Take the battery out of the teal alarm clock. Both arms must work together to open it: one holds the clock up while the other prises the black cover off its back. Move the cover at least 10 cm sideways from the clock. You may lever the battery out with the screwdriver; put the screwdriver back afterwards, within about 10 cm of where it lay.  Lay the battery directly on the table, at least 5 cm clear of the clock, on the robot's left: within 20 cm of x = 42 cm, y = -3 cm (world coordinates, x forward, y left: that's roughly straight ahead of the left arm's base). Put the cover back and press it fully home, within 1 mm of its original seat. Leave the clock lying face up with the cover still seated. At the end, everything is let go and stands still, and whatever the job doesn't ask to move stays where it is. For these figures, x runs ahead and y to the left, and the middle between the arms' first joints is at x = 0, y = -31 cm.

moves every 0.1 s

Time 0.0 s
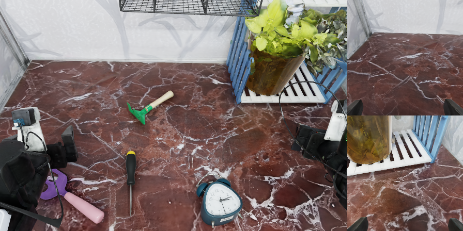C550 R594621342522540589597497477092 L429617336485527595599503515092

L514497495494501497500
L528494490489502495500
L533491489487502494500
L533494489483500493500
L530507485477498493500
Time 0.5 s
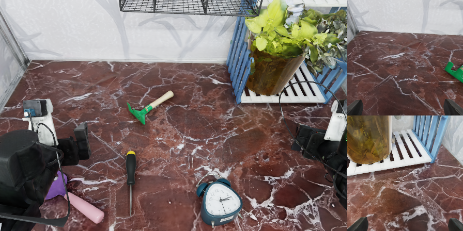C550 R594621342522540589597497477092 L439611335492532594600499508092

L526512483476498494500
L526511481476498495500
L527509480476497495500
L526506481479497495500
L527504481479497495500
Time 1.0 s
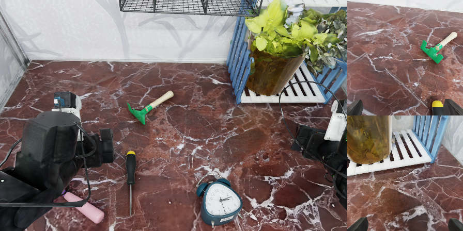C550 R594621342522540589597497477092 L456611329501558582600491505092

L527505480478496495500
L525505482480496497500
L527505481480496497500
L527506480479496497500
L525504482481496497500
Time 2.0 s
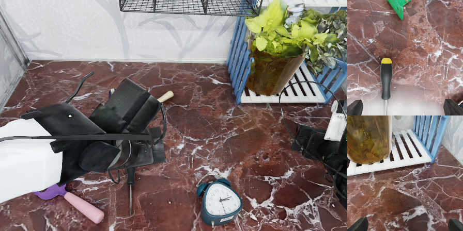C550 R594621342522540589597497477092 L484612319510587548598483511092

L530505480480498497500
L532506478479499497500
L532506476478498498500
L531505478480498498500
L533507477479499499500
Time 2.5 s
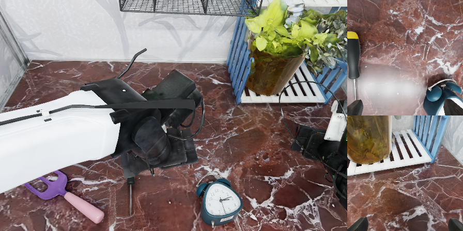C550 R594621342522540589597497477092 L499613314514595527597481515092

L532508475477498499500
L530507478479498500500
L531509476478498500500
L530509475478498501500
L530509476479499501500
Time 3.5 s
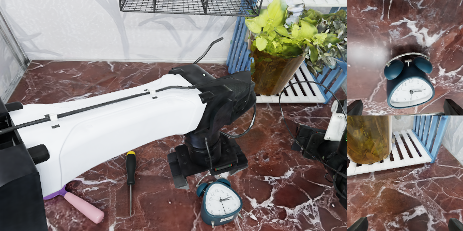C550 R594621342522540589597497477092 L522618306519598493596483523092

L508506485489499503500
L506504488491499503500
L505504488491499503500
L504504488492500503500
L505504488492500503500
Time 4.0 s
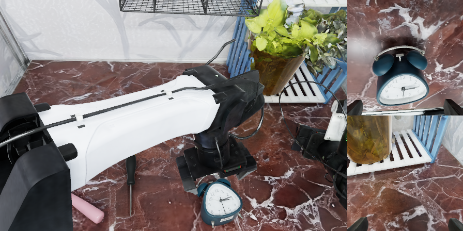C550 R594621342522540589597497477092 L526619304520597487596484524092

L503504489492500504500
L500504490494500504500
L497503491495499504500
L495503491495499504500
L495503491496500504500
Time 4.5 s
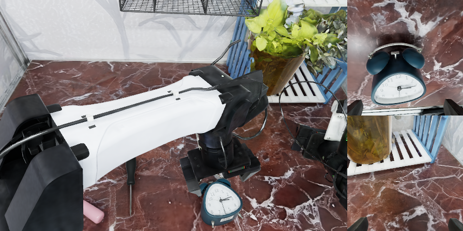C550 R594621342522540589597497477092 L528620304520597484596485525092

L495502492496500504500
L496502493497500503500
L498502496497500502500
L499501498
hold
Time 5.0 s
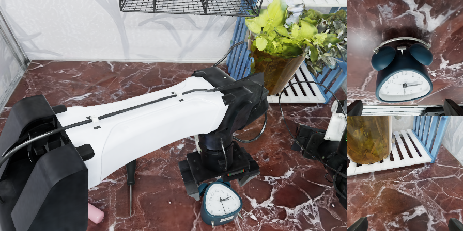C550 R594621342522540589597497477092 L526620302517597480596489525092

hold
hold
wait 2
L503511504496500505500
L505522506492499511500
L504523504492499511500
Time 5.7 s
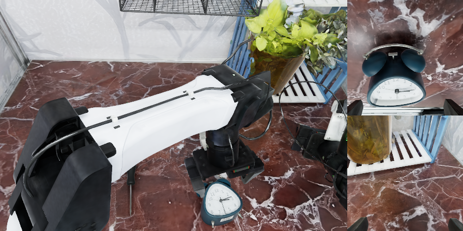C550 R594621342522540589597497477092 L529622304515597479596491526092

L496524493493499510500
L492517484495500508500
L496508488498500504500
L498511486498500503500
L499512488
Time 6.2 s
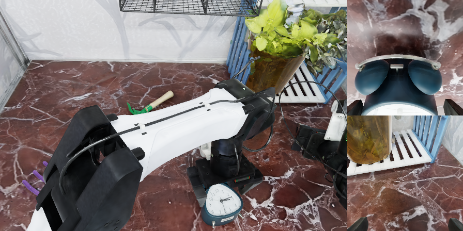C550 R594621342522540589597497477092 L529630301506596472596502526092

L500512489
L502506493
L503504494
L502503494
L501504493
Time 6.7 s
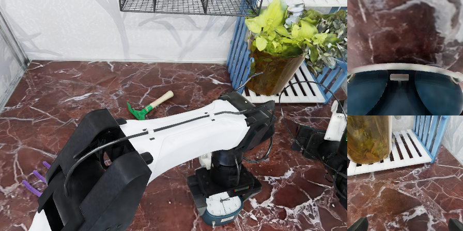C550 R594621342522540589597497477092 L529635298504596471596504527092

L502502493
L503500493
L503498495
L502495497
L502492499502500497500
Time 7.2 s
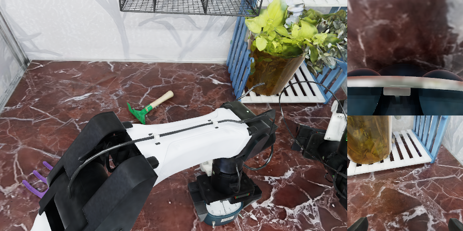C550 R594621342522540589597497477092 L530637296504596471596504527092

L500492499502500498488
L500492499502500498488
L500491499502500498493
L500491499502500498493
L500491499501500499493
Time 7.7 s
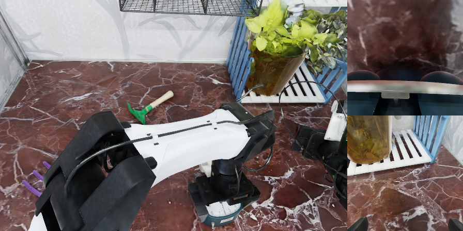C550 R594621342522540589597497477092 L530637295505596471596503527088

L501492501501500499482
L501494501
L500497501
L500497501
L500497501
L500497501
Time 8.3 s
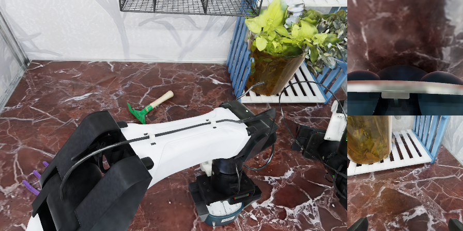C550 R594621342522540589597497477092 L530636295505596472596502527088

L500498501
hold
hold
hold
L500489501501501499490
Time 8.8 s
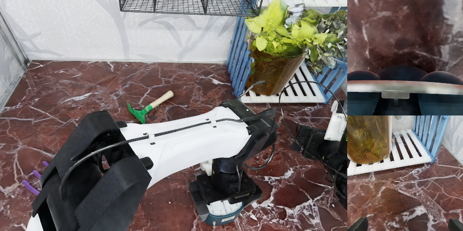C550 R594621342522540589597497477092 L530635295505596472596502527088

L500478501
L500475504507505495490
L499476506511510493490
L497483507515514491490
L498491510518516490490
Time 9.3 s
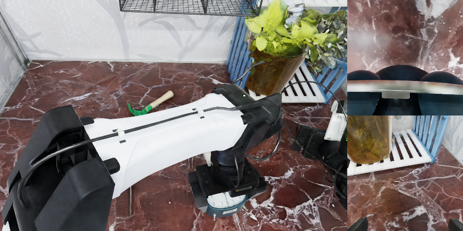C550 R594621342522540589597497477092 L530625296511597479597494522088

L500499512519518490490
L504500515521519489490
R490497496497495506500 L507500518522519487490
R481493492494490511500 L508498519523519486490
R473489489491485516500 L510497520524519485490
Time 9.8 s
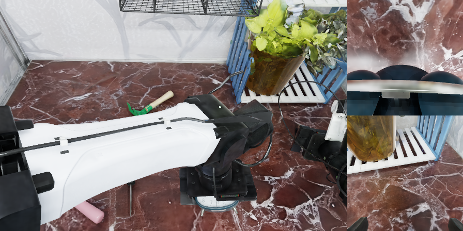C550 R592619341516543589598501482092 L526622298520598497598480497088

R469489489489483519500 L512497521525519485490
R467498486486482521500 L513497522525519484490
R465507482483481522500 L513497523525519484490
R464510480482481523500 L513496524526519484490
R463507480483481523500 L515494525526519483490
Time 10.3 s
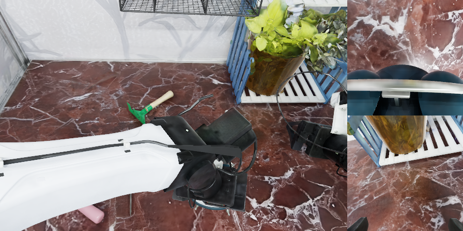C550 R582615338487554583597523500092 L525622300536593512590469470088

R462503480484482523500 L514493527527519483490
R463501480484482523500 L514492528527518482490
R463500480485483524500 L514491527527518481490
R464500481485483524500 L516489525527519480490
R464503480484483524500 L517488525527520480490
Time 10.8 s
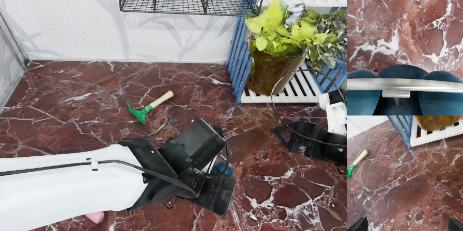C550 R570615333457558569587548513092 L524624304551583523577467446088

R465504480483483524500 L518486524528520479490
R465503480483483524500 L518485522528520479490
R465502480484484525500 L517483521528520478490
R465502480484484525495 L517482520529521478490
R465502480484484525495 L517481520529521478490
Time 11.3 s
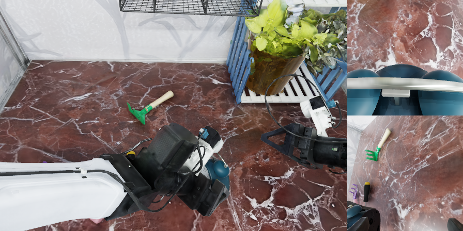C550 R559617328432554549568572516089 L524625309569567527558470425088

R466501481484484525500 L516485518529521478490
R465500481485484525500 L514492516529522479490
R465500480485484526500 L511497514529522480490
R466500481485485525500 L510495512528521480490
R475497486490489520500 L510489508524517483490
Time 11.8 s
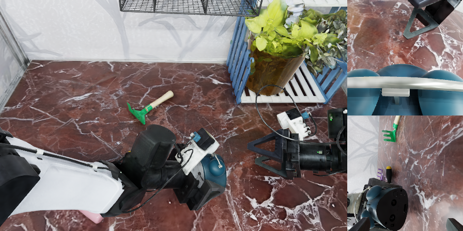C550 R548621323413541528544589509087 L526628315584548524538480409088

R478496488491490518500 L509486505523516484490
R481495490493491516500 L508488503521514485490
R481499488492491516500 L505494503519513487490
R484500488492492514500 L502498502516511489490
R489498489494494510500 L502498501514509490490
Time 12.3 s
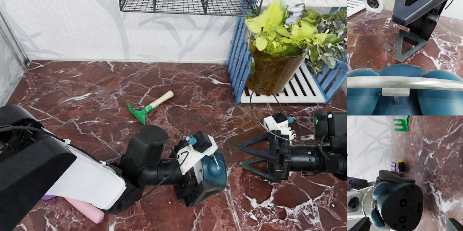C550 R542621322406528519530595505087 L527627316591536519525490404088

R493498490495495507500 L502498500512507491490
R495499490496496505500 L502501500511505493490
R496501491496496504500 L501504500509504494490
R496501491496497504500 L500505501509504494490
R496502491496497503500 L500503500508504494490
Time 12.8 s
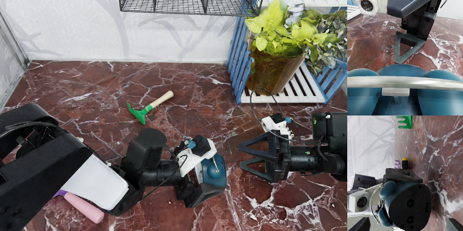C550 R542621321405526517527596505087 L528629316593533518521493403088

R497501492497497503500 L499500500508503494490
R498501494498498502500 L499496501508503494490
R500502495 L499496501507503495490
R500502497 L499498500507503495490
R500501498 L499498500506502496490
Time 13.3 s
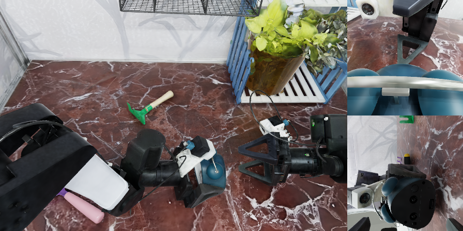C550 R541621319404523514524597503087 L528630316593531517520494402088

L499498500506502496490
L500495500506501496490
L501492501505501496490
L502492501504500497490
L501493501503500498490
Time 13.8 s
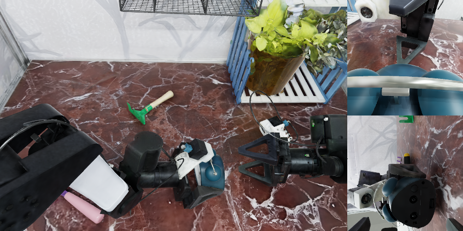C550 R541621319404523514524597503087 L528630316595528517518497402088

L500496501
hold
hold
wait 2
R495502500
R490503499500501500500
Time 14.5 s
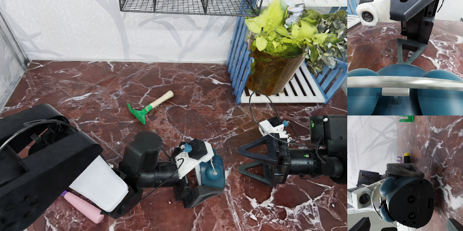C550 R540621318404523513524597503087 L528629316595527517518498402088

R486504499500502501500
R486504502500504501500
R487503506501505501500
R489500509502505501500
R491499510502505501500
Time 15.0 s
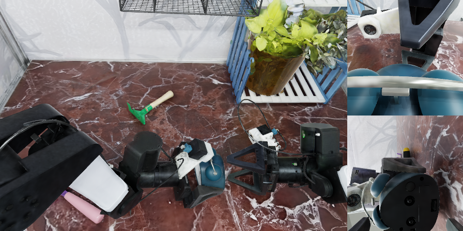C550 R534623315403522512522598501087 L528629316595527517518498402088

R495498511503505500500
R495499509502505500500
R495500508502505500500
R493501506501504500500
R494501506501504501500 L501498501
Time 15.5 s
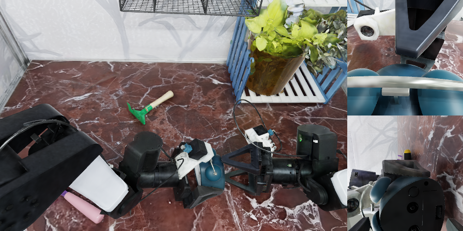C550 R531624315403521514522598501087 L528630316595528517518498402088

R496499508501504500500 L500498501
R499499508502504500500 L500498501
R500498508502504500500 L500498501
R501498508502503500500 L501498501
R501499507501503500500
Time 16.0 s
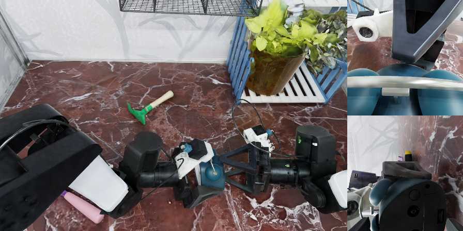C550 R531624316403521515521598502087 L528629316595528517518498402088

R501500507
R500500506
R500500505
R500499503
R500499502
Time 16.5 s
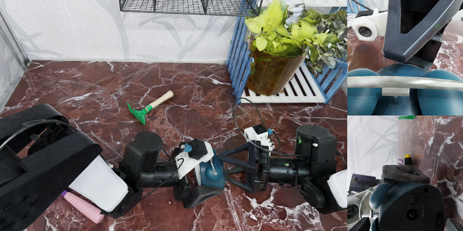C550 R531624317404521518521598501087 L528629316595528517518498402088

hold
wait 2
R497499500
R494500499
R492500498
R491500498
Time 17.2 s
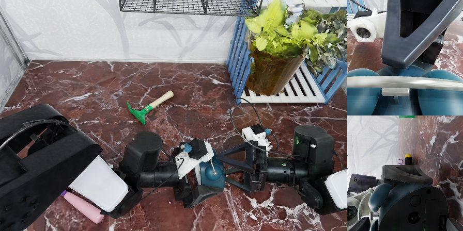C550 R529624317404521517521598502087 L528629316595528517519498402088

R494500499
R497500500
hold
hold
R499500498
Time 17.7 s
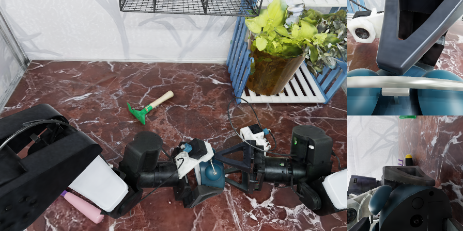C550 R528624317404521518521598501087 L528630317594528518519498402088

R499500498
R499501498
R499501498
R499501498
R499500498
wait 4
R500500498500499500495
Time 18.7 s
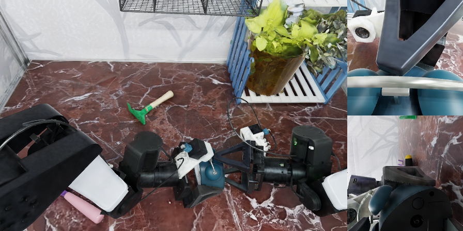C550 R528624317404521519522598502086 L528630317594528518519498402088

R500500499500499500495
R499500498500499500494
R499499498500499501494
R499498498500498501494
R499498498500498501494
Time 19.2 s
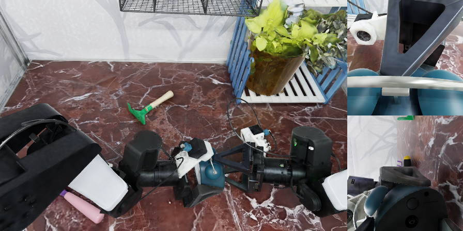C550 R528624317404522519522597501077 L528629317595527517518498402088

R499498498500498501494
R499497498501498501494 L499501501
R499497498501498501495 L499501501
R499498498501498501495 L499501501
R500497499501498499507
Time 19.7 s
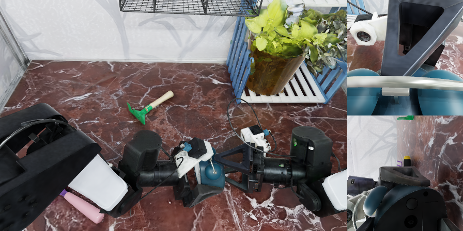C550 R528624317404522519522597501074 L528629317595527517518498402088

R501497499501498497500 L499501501
R502497499501498495500 L499501501
R502498498502499494500
R503499498501499493500 L499503500
R504502498501500492500 L498506499
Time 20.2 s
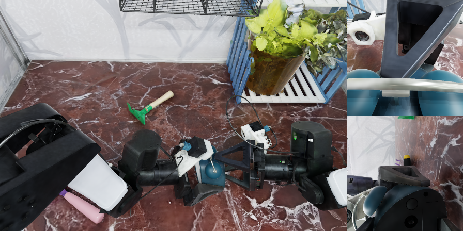C550 R528623317405525518526597503074 L528627317595525517518499402088

R504503498501500492500 L498507499
R505503499501501491500 L498507499
R505504499501501491500 L498508499498499502490
R506504500501502490500 L498508499498499502490
R505504501501502492500 L498507500
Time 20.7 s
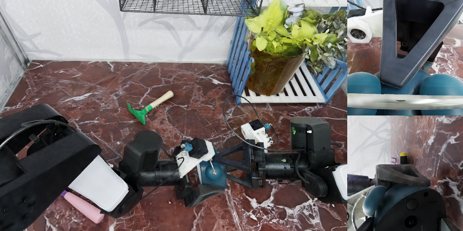C550 R529622317406531516532595505074 L529627316596525516517499401088

R504504502500503493500 L498507500498499502490
R504504502500503495500 L497507501
R504503503500503495500 L497506501
R504502503500503496500 L497505501
R504502503500503496500 L497505502
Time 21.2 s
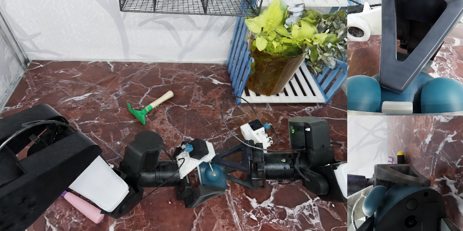C550 R529623316407534516535594505074 L529628316595526516517499401088

R504502503500503497500 L497505502
R504502504500503498500 L497505502
R504502504 L497505502
R503502503 L497504502
R502502503 L497504502
R502502503 L497504502
R502501503 L497504502
R502501503 L497504502
R502501502 L498504502
R502501502 L498504502
R502501502 L498504502
R502501501 L498503502
R501501501 L498503502
R501500501 L498503501
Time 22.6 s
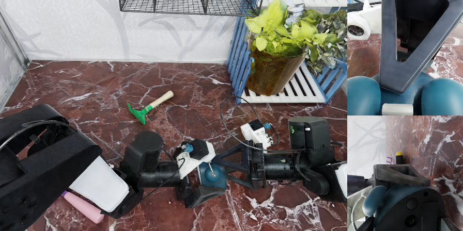C550 R529623316408535517537593505074 L529628316595526516517499401088

L498503501
L498503501
L498503501
L498503501
L498503501
L498503501
L498503501
R502500501500500499500 L498503501
R503499501500500497500 L498503501
R504499501500500496500 L498502501
R505499501500501495500 L498502501
R505500501500501496500 L498504500
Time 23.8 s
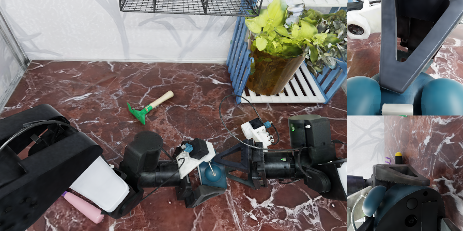C550 R529622316409537517539592506075 L529627316596525516517500401088

R504502500499501497500 L498505500
R504502500 L497506500498500502490
R504502501 L497506500498499502490
R504502501 L497506500
R504502501 L497506500
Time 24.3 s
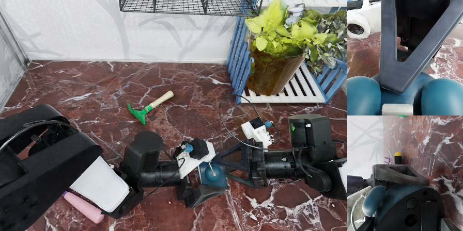C550 R530623316410539517540591506074 L529628316595525517517499401088

R504502501 L497506500
R503501501 L498503500
R495498496501496501506 L510490492501506497490
R492495496503495502500 L513490487500508497490
R492494497503496502500 L512490489500507497490
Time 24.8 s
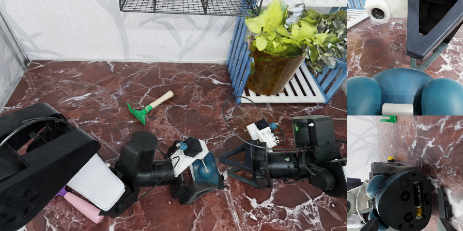C550 R533625317412543520544590501068 L525631319593529523524499403088

R494494498503496502514 L510490490500506497490
R496495500502497502500 L509491491501506497490
R497495501502498502493 L507491493501505497490
R499498500501499501492 L504491497501503497490
R499500499500500501492 L502491500501501497490
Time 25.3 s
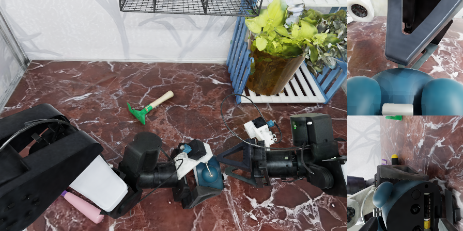C550 R531623317410541518542591505070 L527631316594529517519497402088

L501492502502500497490
L501492503503500498490
R501502498 L501492503503499498490
R501503498 L501493504503499498490
R501503497 L501493504503499498490
